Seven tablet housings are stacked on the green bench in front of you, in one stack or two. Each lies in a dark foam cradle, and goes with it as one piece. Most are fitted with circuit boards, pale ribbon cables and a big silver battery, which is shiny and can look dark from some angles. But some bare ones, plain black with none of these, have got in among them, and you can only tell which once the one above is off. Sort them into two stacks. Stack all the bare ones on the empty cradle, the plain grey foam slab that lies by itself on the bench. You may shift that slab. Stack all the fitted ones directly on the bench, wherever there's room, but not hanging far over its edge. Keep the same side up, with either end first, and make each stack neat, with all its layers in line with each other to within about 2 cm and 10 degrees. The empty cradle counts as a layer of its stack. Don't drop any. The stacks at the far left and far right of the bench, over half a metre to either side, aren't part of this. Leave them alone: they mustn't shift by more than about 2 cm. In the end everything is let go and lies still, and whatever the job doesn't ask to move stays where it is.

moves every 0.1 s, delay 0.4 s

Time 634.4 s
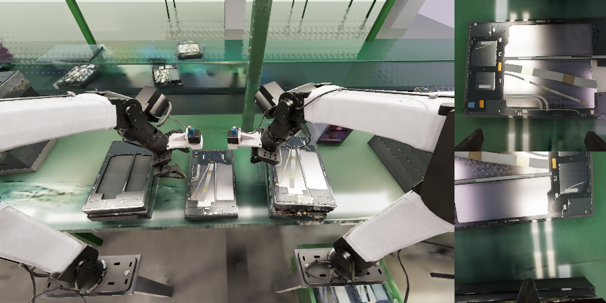C550 R522620340466594506509497600000 L469621335549587500499501400094

R536496484494496504500 L541505497495499502500
R537500483495496503500 L543510498495498502500
R536504481494495503500 L544511500496498502500
R536506479493495503500 L546507503498498501500
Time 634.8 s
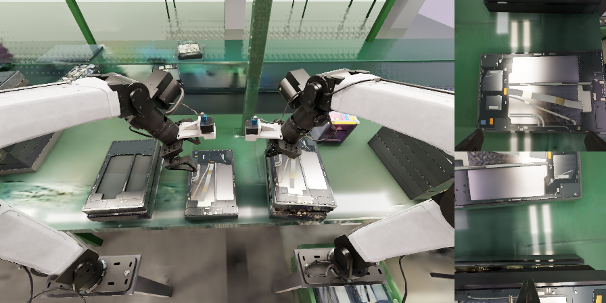C550 R533613339462592505507497600000 L480610334551586501498502400094

R536507479493495503500 L548506505499498500500
R535507479493495503500 L548506505499498499500
R534506479493495503500 L548507504
R533506479493495504500 L549508504499499499500
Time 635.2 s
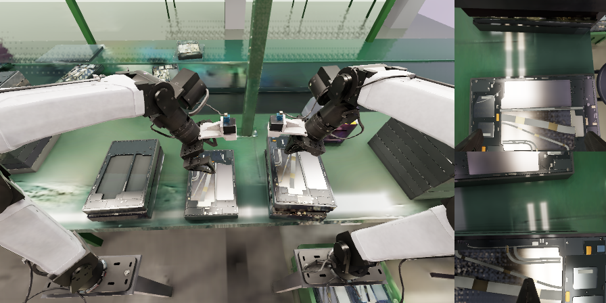C550 R546610339460592507509496600000 L492610332550587497495499400094

R531505480493495504500 L548508504
R519505483494495505500 L535509503
R514505485494494505500 L529511502
R512504487494495505500 L526511502499498501500
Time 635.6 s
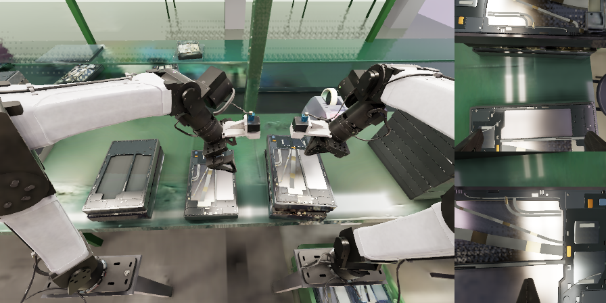C550 R561610338461592507510496599000 L507609332551586496494498400094

R512504488494496505500 L528511502
R509504489494497505500 L524514500498500501500
R505505489493497505500 L519516499
R503506489493498505500 L515517499498499501500
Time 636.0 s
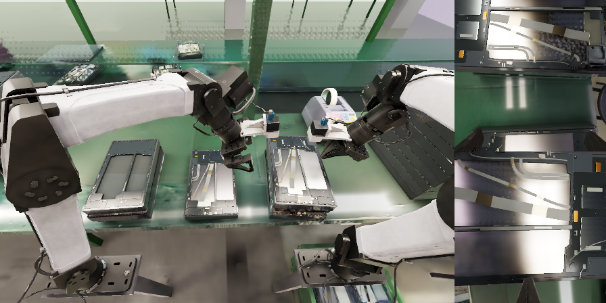C550 R570611335460592506508497600000 L517608333553585496494499400094

R503507489493499505500 L515517498
R502507489493499505500 L516517498
R501507489493499505500 L516517500499500500500
R499509489493499505500 L516518502499500498500
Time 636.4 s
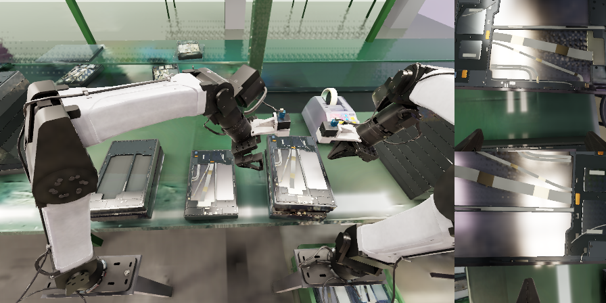C550 R575611335460591506507496600000 L523608333554584496493499400094

R497510489493499505500 L514518502
R495509489493499505500 L513516501
R494509489493499505500 L510518499
R494509489493500505500 L508519498
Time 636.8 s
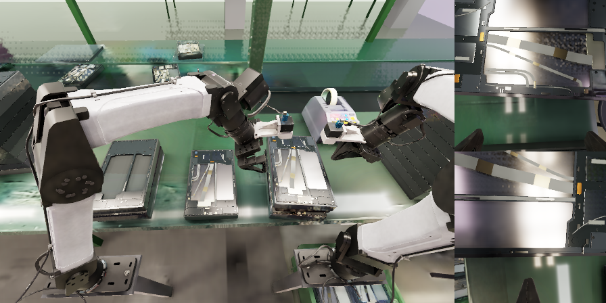C550 R578612335460591506507496600000 L525610333553585495493498400094

R494509489492500505500 L507519497
R494509489492500505500 L507519496
R494509489492500505500 L507519496
R494507490493500505500 L506518496
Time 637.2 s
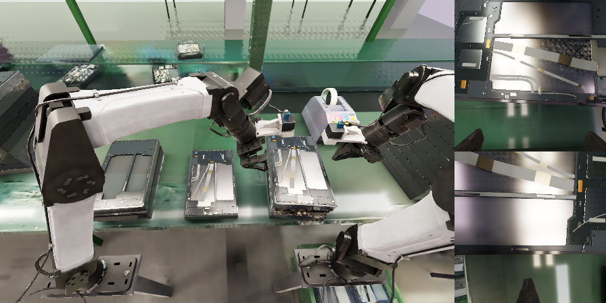C550 R579612335460591506506496600000 L526609334555583497494500400094

R495504492495500504500 L505512497
R496500495497500502500 L503504499
R497500497 L502498500
R498500498 L501497500
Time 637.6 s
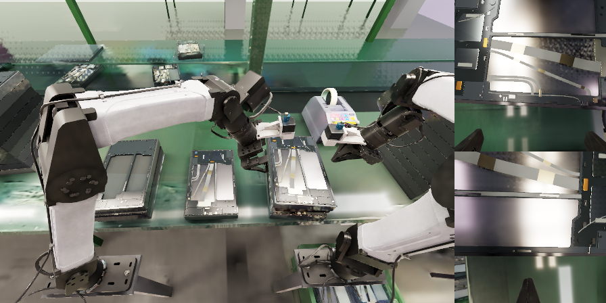C550 R578614334458591503506499600000 L527612334555583496494499400094

L500498500
L499498500
L499498500
L499498500
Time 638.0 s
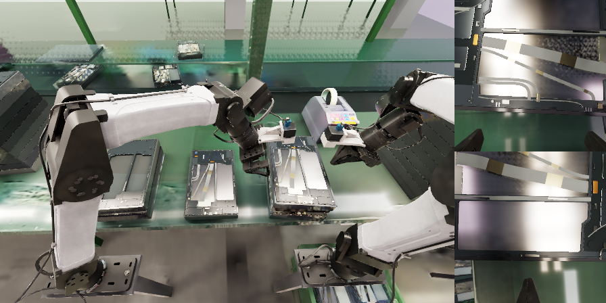C550 R577614332456590500506502600000 L528615333555584494494497400094

L499498500
L499498500
L499498500
L499498500
R501507501 L500505500
R501512501501501500500 L500511501
R502516502 L500516502
R503513505 L501514502
R503510507503501499500 L503512503
R502509508503501499500 L504511504
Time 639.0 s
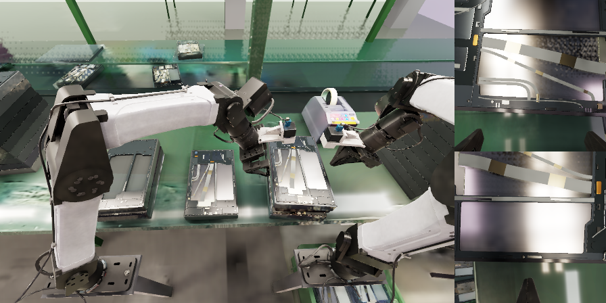C550 R577615331456590499506504600000 L528615333555584494494497400094

R501510507 L503513503
R501511506 L503515502501501499500
R500509506 L504516501
R499507506 L505514501
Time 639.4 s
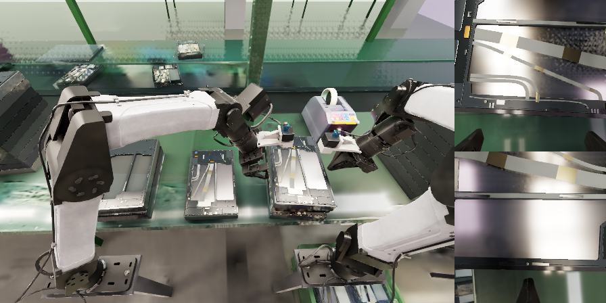C550 R577619331455590499506504600000 L528618333555583494494497400094

R499505507 L505510502
R499503506 L504509501
R499502506 L503509500
R499501505 L502509500
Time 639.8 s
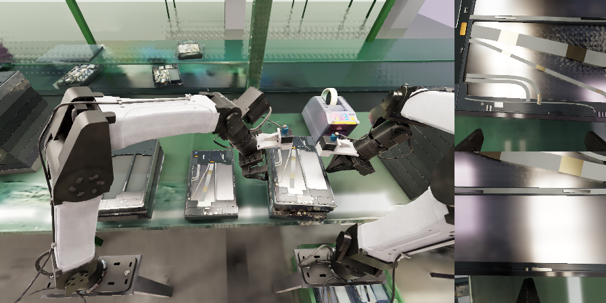C550 R577622331456590499506504600000 L528621333555583495494498400094

R499501505 L502509499
R499501504 L502508499
R499501504 L501506499
R500500503 L500502500
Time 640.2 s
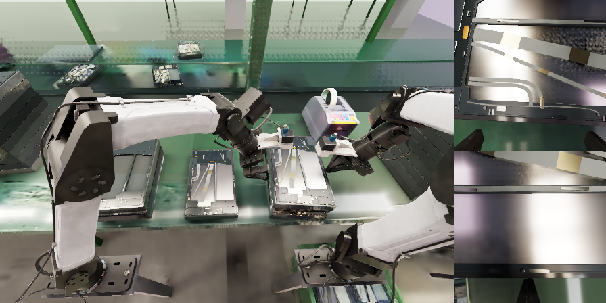C550 R577623331456590500507503600000 L529621334556583495494499400094

R500500502
hold
hold
hold
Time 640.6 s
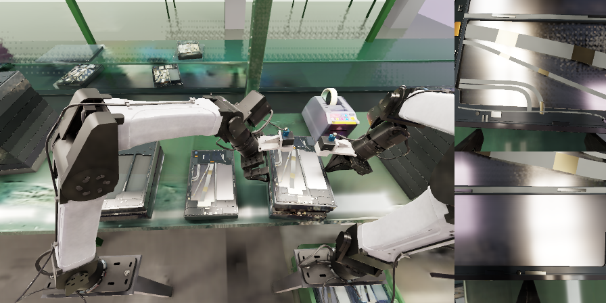C550 R576623332456590501507502600000 L530623333555583495493498400094

R497498500500500502500 L503497500500500498500
R493496500501500505500 L506495500500501496500
R491495500501501506500 L509493500500502495500
R489494499500501507500 L511492500500502494500
R489494498499500507500 L512490499500502493500
R488494496499500507500 L514489499501502493500
R486493495498500508500 L518483499502503491500
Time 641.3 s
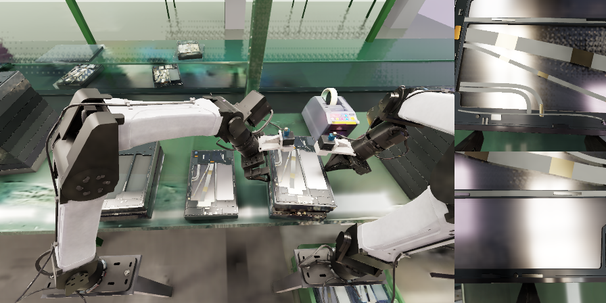C550 R575623333453588502508502600000 L531622333557582494492498400094

R483490495498500510500 L523476499503504488500
R481490494498500511500 L522476499503504488500
R479489494498500512500 L522477499503503488500
R477488493498500513500 L522477499503503488500
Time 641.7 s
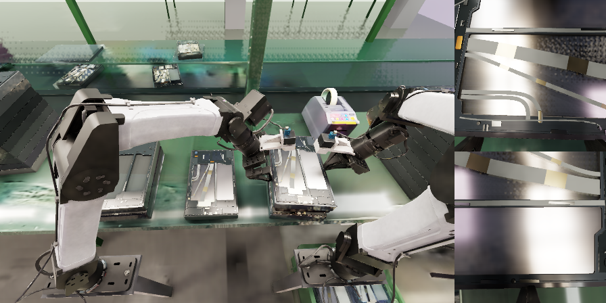C550 R574622333451587503508501600000 L532622333559581493491498400094

R475487493498500514500 L522477499503503488500
R473486493497500515500 L522477499503503488500
R471485492497500517500 L522477499503503488500
R469484492497500518500 L522477499503503488500
R467483491497500519500 L521477500503503488500
R466477490497500519500 L521474502504503488500
R466470490497500520500 L521470504505502489500
R465464489497501520500 L520464504505502489500
R463459488496501520500 L519458504505502489500
R462455489497501520500 L518451505505502488500
R461452490498501520500 L518445507506503487500
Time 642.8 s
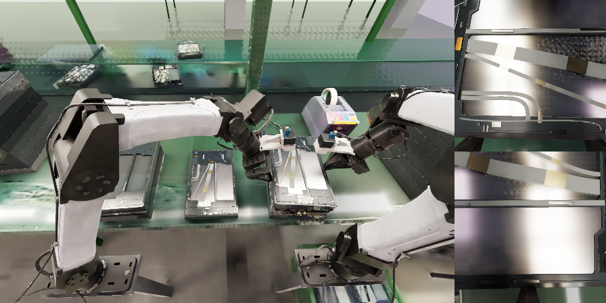C550 R574622333451587503508501600000 L532622333559581493491499400094

R457452494500501519500 L513445507506503486500
R453455497501501519500 L508447506507503485500
R444464496500500519500 L500448505508503484500
R439471494498500519500 L495445505510504482500
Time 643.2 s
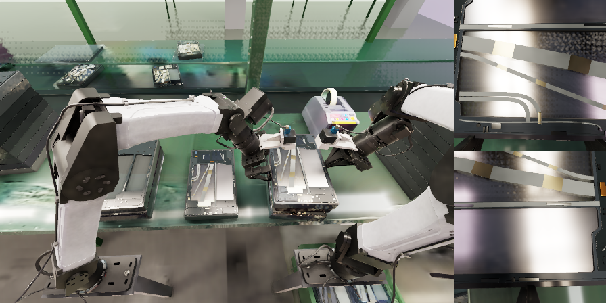C550 R573617333450587502508503600000 L531620333557582492491497400094

R435476493498499518500 L489443505511504480500
R434479494499499518500 L488443506511504480500
R434480495500499518500 L488446506511505480500
R436481497500498517500 L489449507511505480500
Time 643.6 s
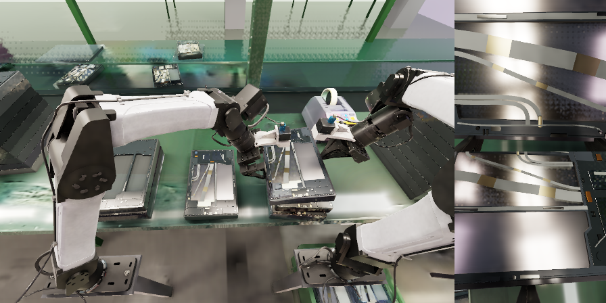C550 R565610335449586503507501600000 L524619333554583491493494400094

R436481499500498516500 L488452505510505480500
R437481500501497516500 L487454503510505481500
R438481502502497515500 L486455503509505482500
R439481504503497515500 L486457502509505483500
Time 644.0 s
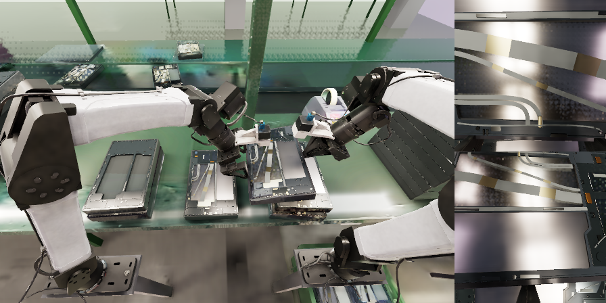C550 R554609335448585502505500600000 L512618333554584492495493400094

R438481505503496514500 L485460501508505483500
R438481506504495514500 L484463501508505483500
R438485506504495513500 L485466503509505483500
R438488507505495513500 L487468505510505483500
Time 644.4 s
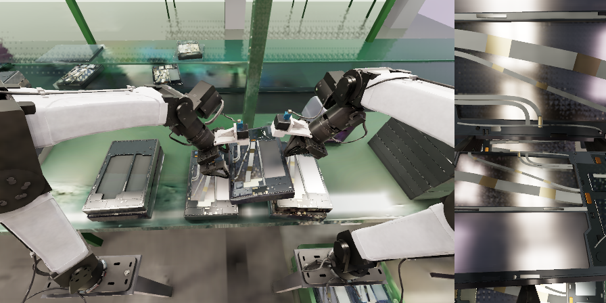C550 R540609336447585501503501600000 L499617333554584492497493400094

R439493507505495513500 L489473506510505483500
R439497507505494514500 L491477507510504483500
R439500507505494514500 L492483507510504484500
R440503507506494514500 L493487507510504484500
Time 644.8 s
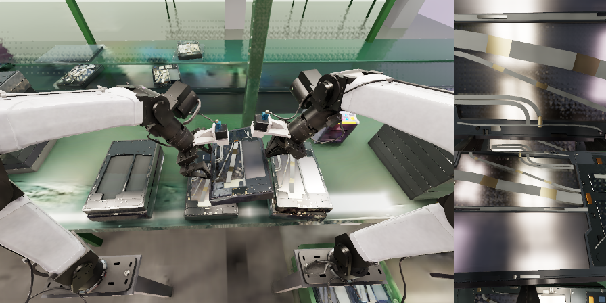C550 R528610336446584499501501600000 L486618332554584493498492400094

R442504507507494515500 L495491509510504485500
R443503508508493516500 L498494510510504486500
R450505508508493515500 L503497511509504487500
R455506508508493514500 L507501511508503488500
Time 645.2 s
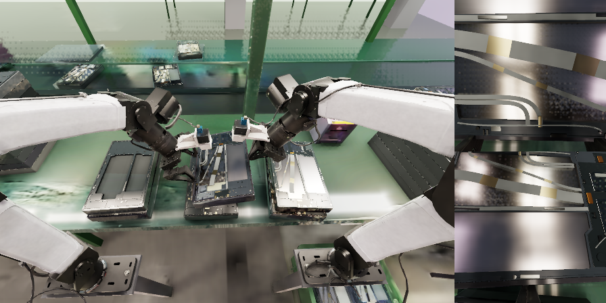C550 R516615336446584497499502600000 L475622331554584494501492400094

R464508507508494513500 L510503511508503489500
R471510506507495511500 L511507510507502490500
R476508506507496510500 L510506509506502491500
R479505507506497509500 L507507508504501493500
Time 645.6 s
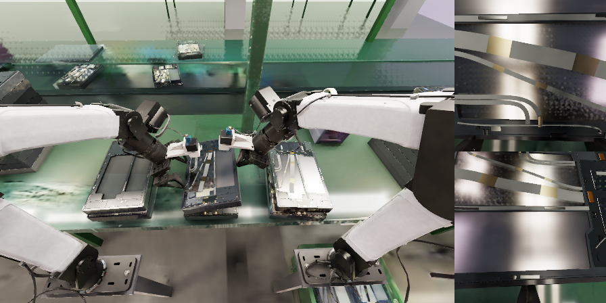C550 R509623336446584496497503600000 L467629331553585494502492400094

R482500507506497508500 L502508505501500497500
R486497506505498506500 L498510503500499500500
R493496506504499503500 L492511500498498504500
R500499506504500500500 L487513497497498508500
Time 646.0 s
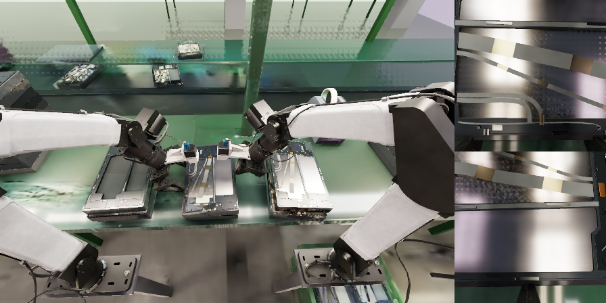C550 R508632335449586495498505600000 L466634331554584496502494400094

R507499506504501496500 L482511497497497511500
R514500506504502493500 L478509496497496514500
R520494506504502490500 L477498497499497514500
R523487506504503489500 L478488498500497514500
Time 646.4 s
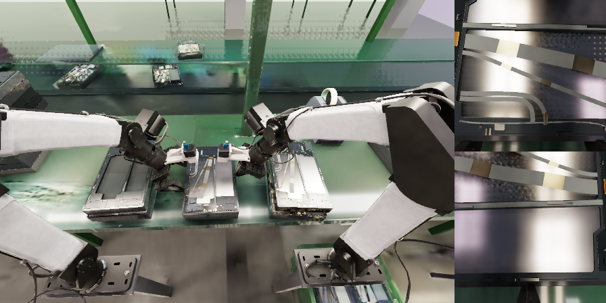C550 R509634335449586495498505600000 L466635331556583496502494400094

R519474508505502492500 L484473500501498510500
R512463511507501495500 L490461502503499506500
R508467512507500498500 L490470498501499505500
R506478510506500499500 L488484492498499506500
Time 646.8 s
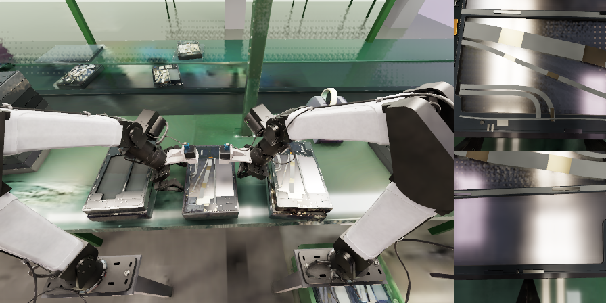C550 R513635334456590493500508600000 L464636332551586497503495400094

R507488507505500499500 L486498487495499507500
R506491507505500499500 L486501487495499507500
R505491509506500500500 L487500490496499507500
R504491510506500500500 L487500491496499506500
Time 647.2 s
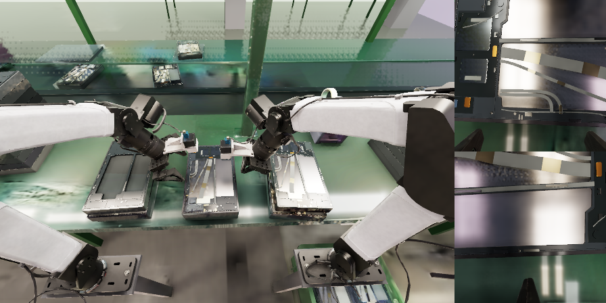C550 R514628335459591495501506600000 L466626336552585503503502400094

R503491509506500500500 L488499492497499506500
R501493507504500500500 L490498495498499505500
R499495505 L493498497499499503500
R499497503 L496499499
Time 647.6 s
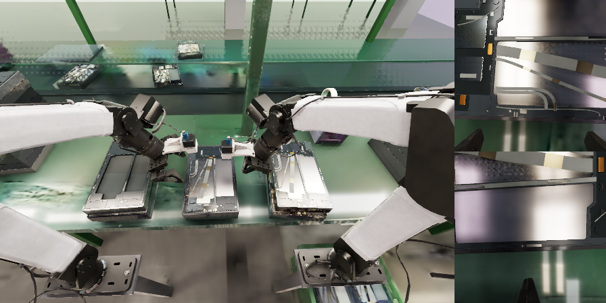C550 R515628335460591495501506600000 L465627334551586501503499400094

L498501499
hold
hold
hold
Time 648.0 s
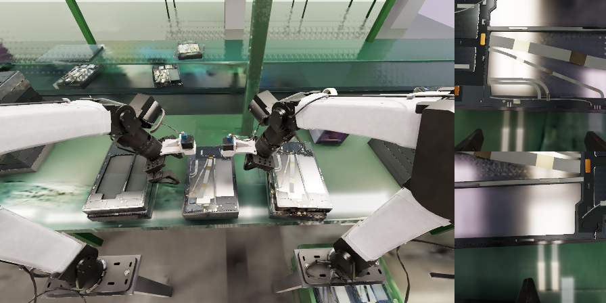C550 R516626336460592498501502600000 L463626333547588499503498400094

R502497500 L503497501500500501500
R504493500 L506493501500500502500
R512489499 L515488501500500503500
R520487498 L523486500500500504500
R530488496 L533489498499500504500
R535491494499499501500 L538494498497499504500
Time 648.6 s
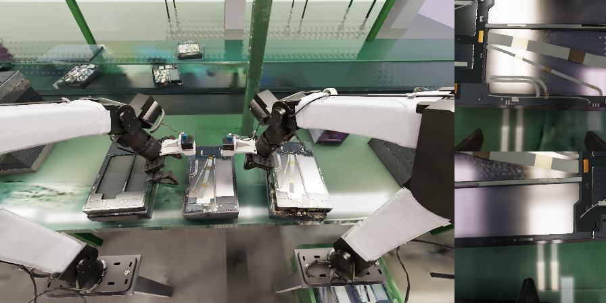C550 R517626337461592498501502600000 L462625333546589500503498400094

R538496491497498501500 L540501499496498503500
R539500487496497501500 L541505500495497503500
R539505484495496501500 L541506501496496502500
R538506483495496501500 L543505502497497501500
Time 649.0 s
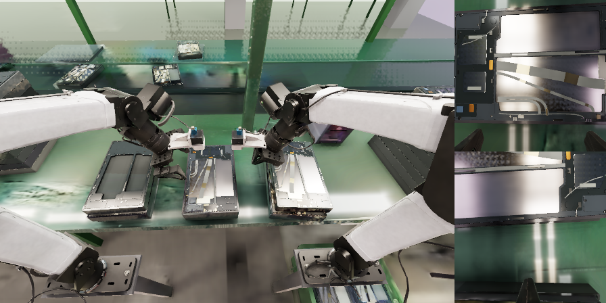C550 R525620339460592503504498600000 L472618333544590502499502400094

R537506483495495502500 L544505502497497501500
R536506484495495502500 L545506504497497500500
R536506484495495503500 L546507504498497500500
R535507483495496503500 L545508503498497500500
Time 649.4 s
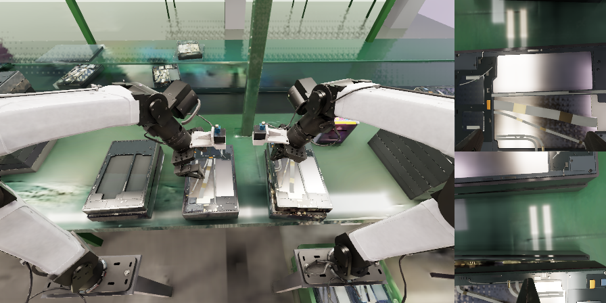C550 R538618339460592505506498600000 L484618333543590499497500400094

R535506483495497504500 L546508503
R534506483495497504500 L547507503498498500500
R533506484496499506500 L547508503
R530506485496500507500 L544509502498498501500
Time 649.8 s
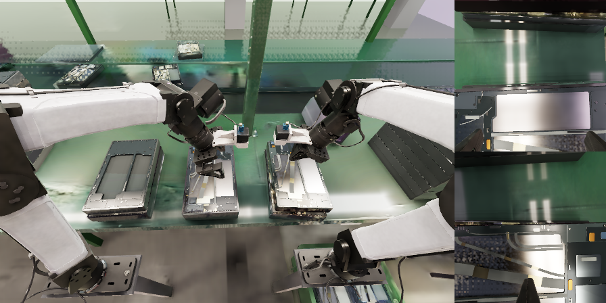C550 R552618339460592505507498600000 L498617333544590498496499400094

R518506487496499506500 L529511500497498501500
R512507488495499507500 L524513499497498502500
R510507489495500508500 L521514499497498502500
R512507491495502509500 L524513501498498502500
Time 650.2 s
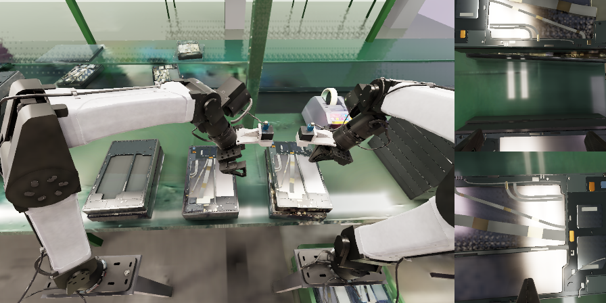C550 R566618337459591507511497599000 L513616333545589498495500400094

R509506492496502508500 L521514498498499502500
R503506494496501508500 L517516498498499502500
R501507494497501508500 L513517499498498502500
R501508494497502509500 L513517500498498502500
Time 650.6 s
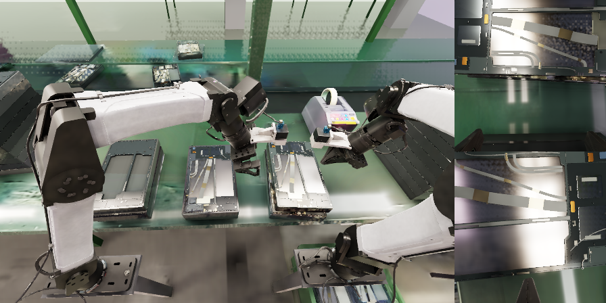C550 R574619336457590508514497599000 L521615334546589498495500400094

R501508494497502509500 L513517500498498502500
R498509494496501508500 L512516500498499502500
R495511494496501509500 L510518499498499502500
R494513494496501510500 L508520499498499502500
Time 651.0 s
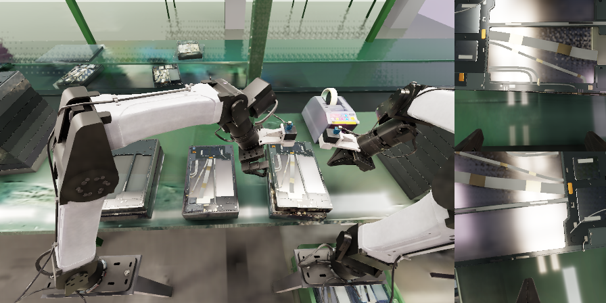C550 R579619335455589510517497598000 L526616333546589498495500400094

R493512494496501510500 L506519499498499502500
R492512494496501508500 L506518499
R490509494496500507500 L506516499
R491508494496500506500 L506515500
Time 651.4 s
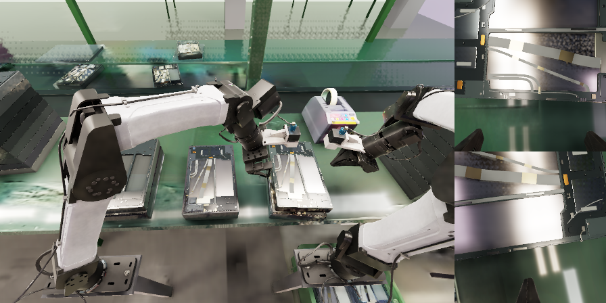C550 R581620335452587512519497598000 L528617334546589497495500400094

R491508494496500506500 L506515499
R491508493496500506500 L506516499
R492507494496500505500 L505513500
R495504497498500503500 L504507501
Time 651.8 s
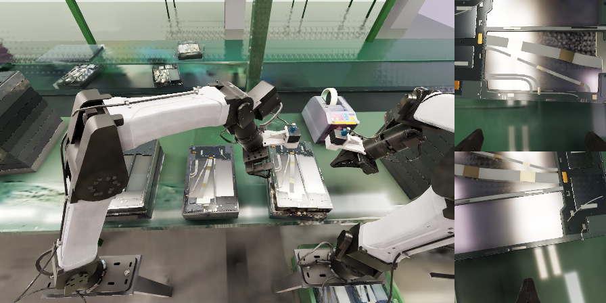C550 R581621335450586513520497598000 L528618333546589497495499400094

R497501499 L502501502
L501499502
hold
hold
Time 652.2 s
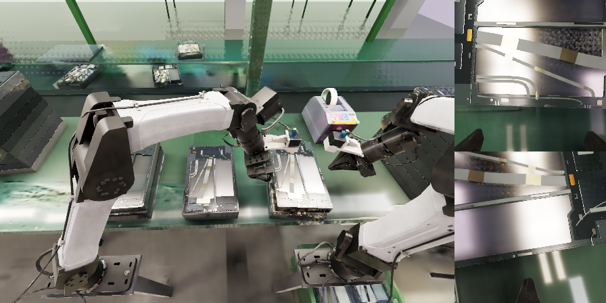C550 R579623334447584511520500598000 L529622333544590496495498400094

hold
hold
R500506499499500498500 L499507500500500498500
R500511499498501497500 L499512500500500497500
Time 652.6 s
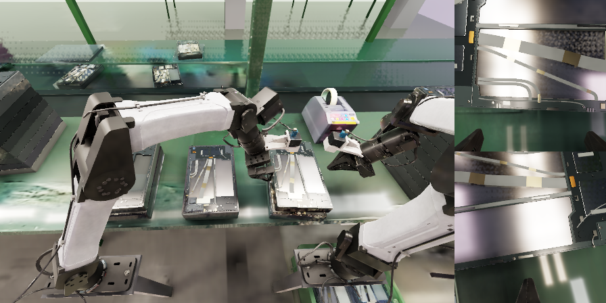C550 R579623334446583511520501598000 L530622333545589496496498400094

R501514500499501496500 L498516499499500496500
R502511502499501496500 L500506499500500496500
R503510503499500494500 L504499500500500494500
R502509503499500494500 L505495500500500493500
R501510501498500494500 L503498498500501493500
R502511500498501494500 L502499498499501493500
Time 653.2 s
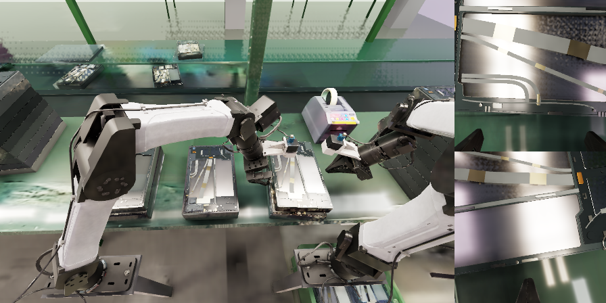C550 R578626333446583510521502598000 L529629333544590496496497400094

R503508501499501494500 L502494499500501493500
R502507502499501495500 L504490500500500493500
R501505502500501495500 L505489501500500494500
R501504502500501495500 L503488500500500495500
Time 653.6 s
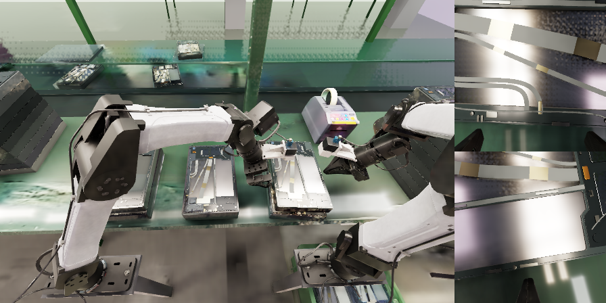C550 R578628333448585509520502598000 L530632333546589496496498400094

R502502501500501496500 L502489499499500496500
R503500502501501496500 L501489499499500496500
R503499502501500496500 L500490498499500496500
R503499502501500496500 L500490498499501497500
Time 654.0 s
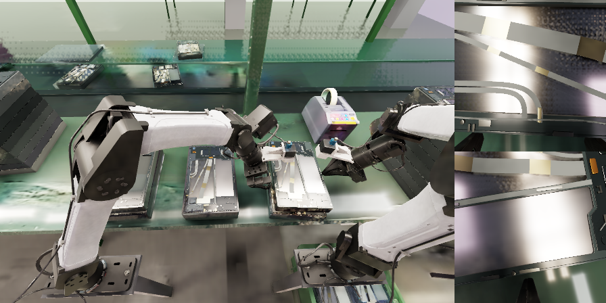C550 R577631333450586508521503598000 L531633333549587497496499400094

R503499502501500496500 L499490498499501497500
R503498502501500497500 L499490498
R502498502 L498490499
R501499501 L499491501
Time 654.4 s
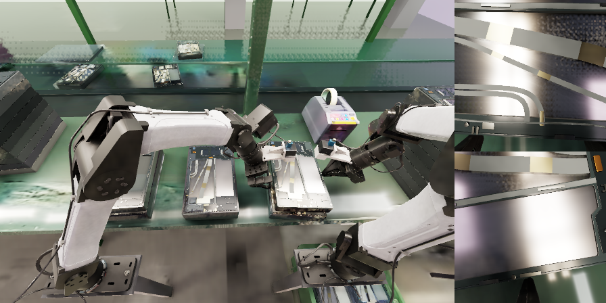C550 R577631333450586508521503598000 L532633333550587497496498400094

L499494502
L499498501
hold
hold
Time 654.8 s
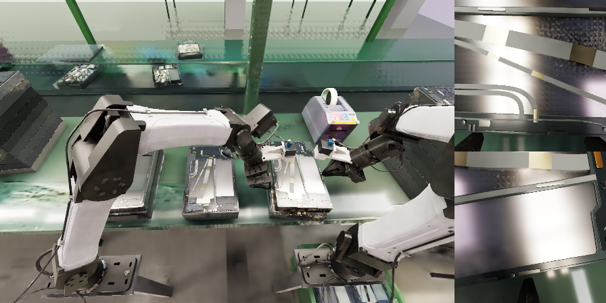C550 R578631333453588509521502598000 L532631332552585495495497400094

hold
R497497501500500503500 L503499500500501499500
R493495501500501505500 L507497500500501496500
R490494501501501507500 L510494500500502495500
R488492500500501508500 L512493500501502494500
R486492499500501509500 L514491500501502493500
R485492497499500509500 L516489500502503492500
